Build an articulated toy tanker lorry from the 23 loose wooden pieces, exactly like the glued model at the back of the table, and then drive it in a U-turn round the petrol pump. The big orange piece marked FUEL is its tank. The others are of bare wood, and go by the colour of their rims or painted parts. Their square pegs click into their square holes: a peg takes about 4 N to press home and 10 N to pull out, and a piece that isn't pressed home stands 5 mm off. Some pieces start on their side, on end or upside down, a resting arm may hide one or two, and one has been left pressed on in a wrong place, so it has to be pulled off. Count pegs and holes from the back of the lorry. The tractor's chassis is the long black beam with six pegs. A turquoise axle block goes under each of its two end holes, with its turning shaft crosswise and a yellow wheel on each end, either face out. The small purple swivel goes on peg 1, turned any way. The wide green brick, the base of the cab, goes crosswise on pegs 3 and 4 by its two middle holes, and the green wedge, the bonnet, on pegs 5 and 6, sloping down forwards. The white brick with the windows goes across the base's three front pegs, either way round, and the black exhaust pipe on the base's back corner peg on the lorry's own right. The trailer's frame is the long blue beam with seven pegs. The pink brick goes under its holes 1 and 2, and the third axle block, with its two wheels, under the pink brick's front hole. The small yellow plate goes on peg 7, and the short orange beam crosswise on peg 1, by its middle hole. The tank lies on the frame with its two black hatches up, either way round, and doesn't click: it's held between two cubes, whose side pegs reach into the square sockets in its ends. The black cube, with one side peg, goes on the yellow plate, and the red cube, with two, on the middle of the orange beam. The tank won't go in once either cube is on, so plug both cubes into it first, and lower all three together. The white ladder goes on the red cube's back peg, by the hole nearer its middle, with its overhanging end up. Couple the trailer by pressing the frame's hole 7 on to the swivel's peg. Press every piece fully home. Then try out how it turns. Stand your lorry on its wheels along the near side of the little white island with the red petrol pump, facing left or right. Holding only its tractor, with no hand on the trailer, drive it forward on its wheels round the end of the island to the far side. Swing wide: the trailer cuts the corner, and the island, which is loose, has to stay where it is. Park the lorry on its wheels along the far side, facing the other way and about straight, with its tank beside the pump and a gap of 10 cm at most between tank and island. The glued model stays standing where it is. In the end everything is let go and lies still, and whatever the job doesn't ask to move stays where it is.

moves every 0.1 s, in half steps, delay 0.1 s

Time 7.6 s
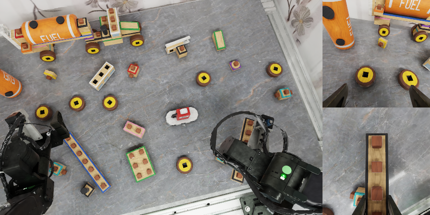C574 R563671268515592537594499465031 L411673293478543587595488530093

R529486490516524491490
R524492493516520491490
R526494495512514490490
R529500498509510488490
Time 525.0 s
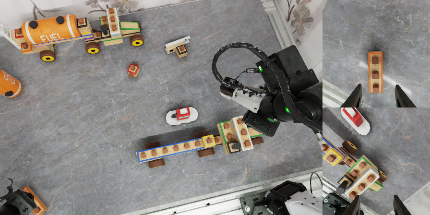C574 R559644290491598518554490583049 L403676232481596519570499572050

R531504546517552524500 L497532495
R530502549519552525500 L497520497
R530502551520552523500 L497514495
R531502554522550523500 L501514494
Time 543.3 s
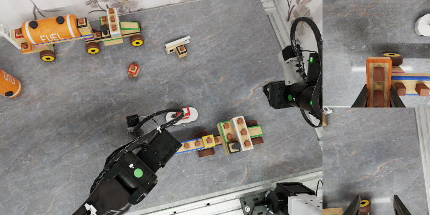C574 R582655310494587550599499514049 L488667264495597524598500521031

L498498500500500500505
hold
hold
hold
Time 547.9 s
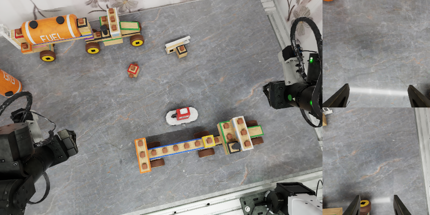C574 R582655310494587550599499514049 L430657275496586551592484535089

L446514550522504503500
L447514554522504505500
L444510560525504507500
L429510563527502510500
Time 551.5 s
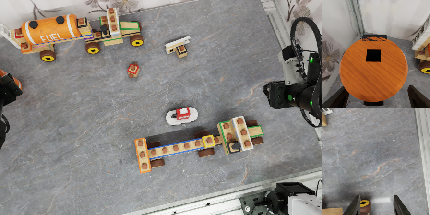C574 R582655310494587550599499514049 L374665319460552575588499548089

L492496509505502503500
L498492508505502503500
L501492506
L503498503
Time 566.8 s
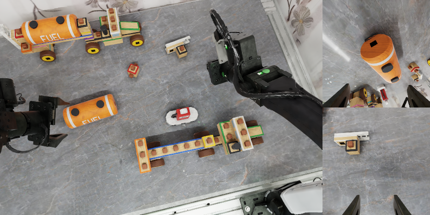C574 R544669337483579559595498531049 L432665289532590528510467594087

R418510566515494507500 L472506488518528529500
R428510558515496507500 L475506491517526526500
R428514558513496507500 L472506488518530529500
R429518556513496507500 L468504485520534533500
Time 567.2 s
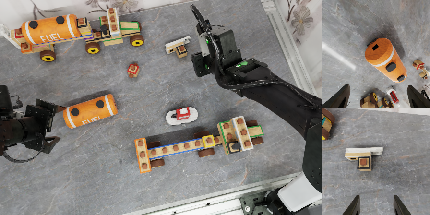C574 R533672346478575562594499535049 L429663286526591531526462589087

R437526556511498504500 L467502483521536537500
R447534548509498504500 L466500485522538540500
R466534536507500504500 L464500486522540542500
R478532528505500503500 L462500488519540543500
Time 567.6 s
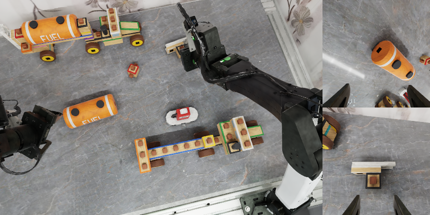C574 R525677353475573564593499537049 L425662282519592536545460580087

R483518521 L462500488517540545500
R484508517 L462498488515540544500
R487500514 L460498485515540546500
R488500510 L458496485513540546500
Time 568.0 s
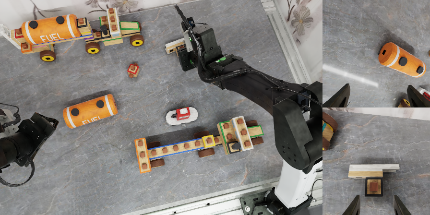C574 R524680354475572564593499537049 L421660278509591540566464566087

R490504508 L457496483512538548500
R490504508 L457494483510538547500
R490504506 L457492483508536547500
R493506503 L458492487507534542500
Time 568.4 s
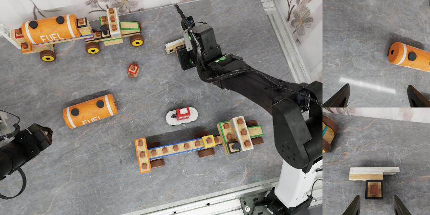C574 R523680356474571565593500537049 L416658274499590544582476551087

R496502501 L466498495505526534500
L470500496504522528500
L474502498503518523500
L474500498504514521500
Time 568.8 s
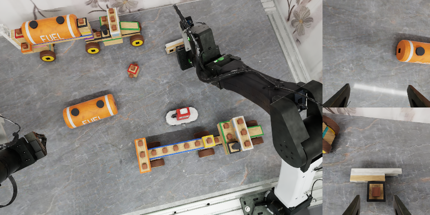C574 R522680356474571566593500537049 L412656271492589545591488540087

L479500502504512519500
L480502500503510517500
L480502498503510515500
L478502497503508515500
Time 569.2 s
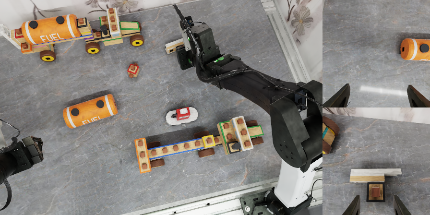C574 R522680356474571566593500537049 L410654269488588546594494535087

L484504501501508513500
L489508504502506509500
L490510506501504506500
L492510507
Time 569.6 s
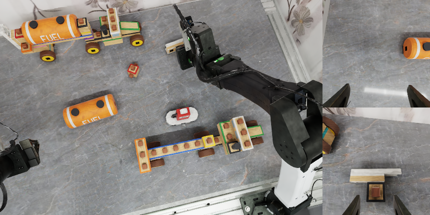C574 R522680356474571566593500537049 L408653268486587547595498532087

L492510507
L494510507
L494508509
L494504509
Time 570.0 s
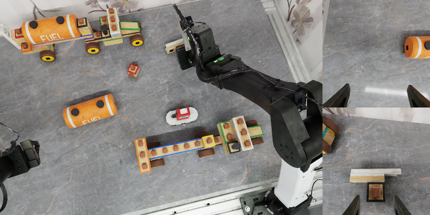C574 R522680356474571566593500537049 L408654268486587547595498531087

L496502509
L499502506
L500504502
L502504500
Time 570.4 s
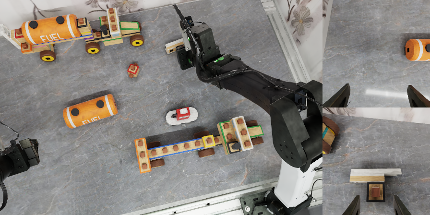C574 R522680356474571566593500537049 L407654269484586548595499531087

L502504498
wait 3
R497514503
R496524507
R494526509
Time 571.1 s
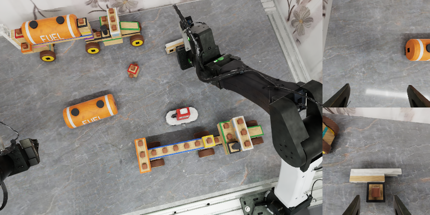C574 R522681356474571565593500537049 L407654269485586548595499531087

R494520511
R493510513
R490502516505500503500
R491502514505500503500
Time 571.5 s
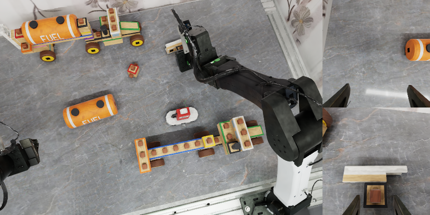C574 R522686356475573564593499537049 L407654269485586548595499531087

R493506515
R493508513
R494506511
R496498509
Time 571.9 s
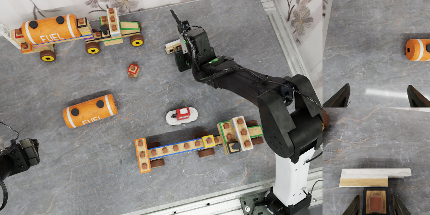C574 R521688358475573564593499537049 L407654269485586548595499531087

R496492507
R496490507
R496490507
R496490507
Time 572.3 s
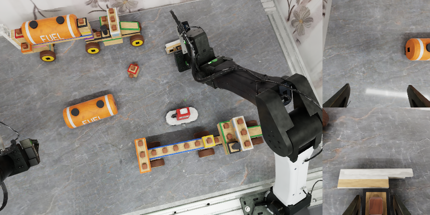C574 R521689358475573564593499537049 L407655269485587548595499531087

R497492505
R499494504
R500496502
hold
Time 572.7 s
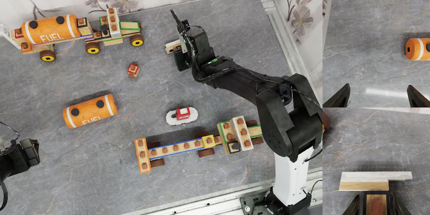C574 R521688359474571565593500537049 L407655269485587548595499531087

hold
hold
R500500500500500500460
R500500500500500500460
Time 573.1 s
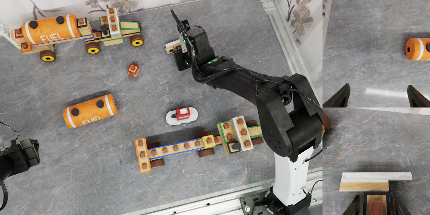C574 R521688359474571565593500537040 L407655269485587548595499531087

R500500500500500500469
R500500500500500500470
R500500500500500500470
R500500500500500500470
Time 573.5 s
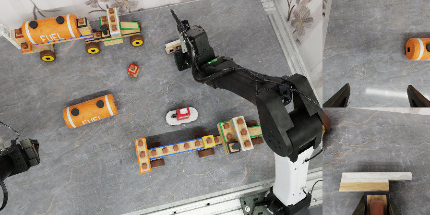C574 R521688359474571565593500537030 L407655269485587548595499531087

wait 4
R500482498 L511496498501498494500
R500466498 L523494497501498488500
R493446476495492503490 L538488494500496480500
R485428456491484504490 L553482493502496472500
R485428456492484507490 L546478498505498475500
R474428439490478508490 L545468499506496471500
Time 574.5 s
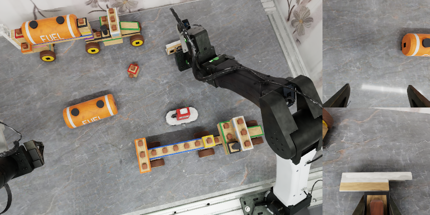C574 R521685357473573563592501538030 L411656267491589545594493534087

R470444422486472509490 L547464502507496467500
R471462408480468508490 L549462502507494467500
R468464399476464509490 L551462501504494462460
R467462397475460511490 L556462498503494458460
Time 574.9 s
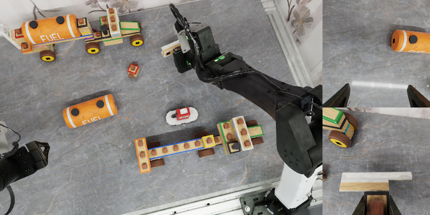C574 R517677349464574556588508547030 L417654266502590544591480536078

R473466408478464509490 L549462500502494462477
R472466402475462511490 L551466499501494457500
R471466396473460513490 L554468495498492453500
R477472409478466509490 L546472498496494460500
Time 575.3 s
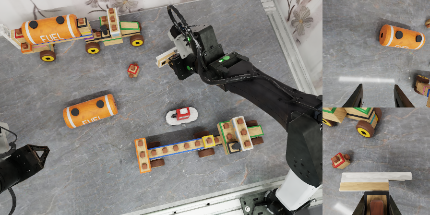C574 R512672339452577542580518558030 L423651265516588544585465539047

R475466405475462513490 L544472497495492458500
R473462398472458515490 L547470498492490453500
R480466414477466513490 L537472498494492462500
R474454411476462515490 L540470496493490458500
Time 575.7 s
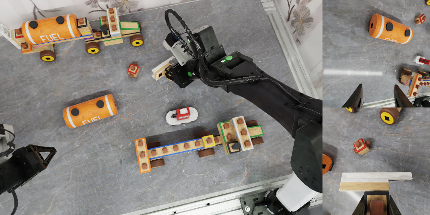C574 R509671328444579525570529565031 L429650264531586541576452544047

R467442407475460519490 L544468495489490455500
R463434396470456524490 L550466494487488448500
R463432386468454526490 L555464493483488445500
R467434378464452527490 L555462491482488443500
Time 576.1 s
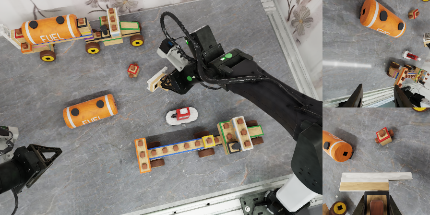C574 R505667318436577507557541571031 L435648262545581537563442551047

R467432376462452527490 L553460493480486442500
R469430377459454528490 L553458493477486444500
R469436377457456528490 L553458491477486444500
R481454400465466521490 L540462494483490457500
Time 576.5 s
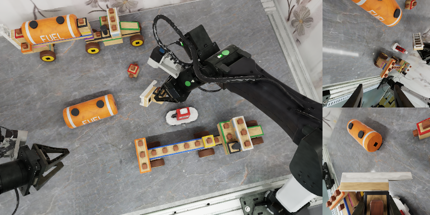C574 R499660305429569483538557573031 L441646261561573532546435561047

R483460400463468519490 L542462495483490457500
R483462400459468518490 L544462493479490457500
R484464413464474517490 L540464496482492461500
R481460406461474518490 L542464495480492461500
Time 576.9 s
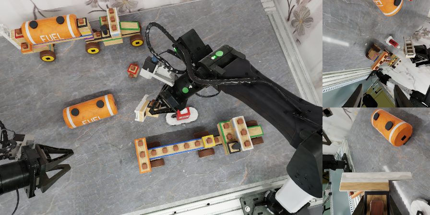C574 R495655293428560465523568569031 L446644260570565530531434569047

R483456400459474518490 L544464493478494458500
R483458406462476516490 L542466493480494461500
R482454404459476518490 L545466491476494460500
R482450404459478518490 L547466490472492457500
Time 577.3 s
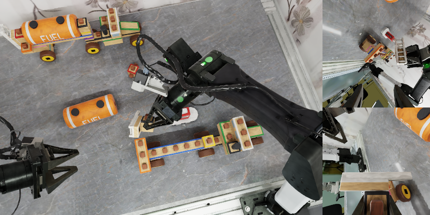C574 R491651282429550450512578562031 L451642259578557526521437575047

R484450413462480516490 L545468489472492459500
R482450410462482514490 L550470488468492456500
R486450415463484512490 L550470486468492456500
R493456429467488509490 L543472489472494461500
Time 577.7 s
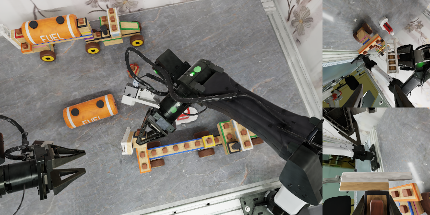C574 R487646271431539439501584554031 L456639258585548523511442581047

R497456436472492508490 L543472491471492463500
R500456445474494509490 L544472495473492465500
R502454451479494510490 L540474494476494468500
R504454464483496511490 L535474499482494471500
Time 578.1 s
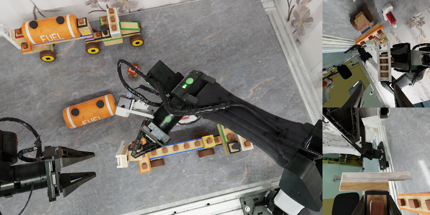C574 R484645263433533433498589546031 L462639257590539519502452588047

R508458473486496509490 L530474502487494475500
R511464478487498505490 L531476500489496477500
R512468480489496506490 L524476501492496480500
R512468480489496506490 L522478503493496484500
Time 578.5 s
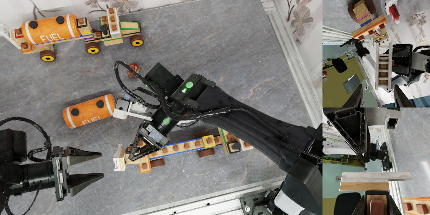C574 R483644262433531433497590544031 L466638257592534517498458591047

R513468478489496506490 L522482503495496487500
R512472480490496506490 L524484503497498487500
R510480484493498505490 L522482505499498487500
R506492491 L515482505499498487500
